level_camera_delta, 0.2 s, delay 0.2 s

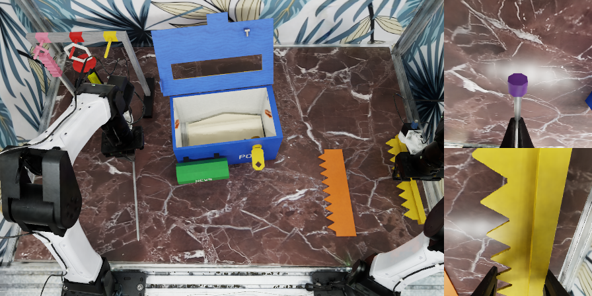R 468 810 265, -1 100 -2, 100 1 1, 49. L -259 799 320, 3 99 -15, 99 0 16, 5. Camera 867, -2 92 40, 100 2 0

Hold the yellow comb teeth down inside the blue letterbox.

R499492504502499499457 L497499502501498499495
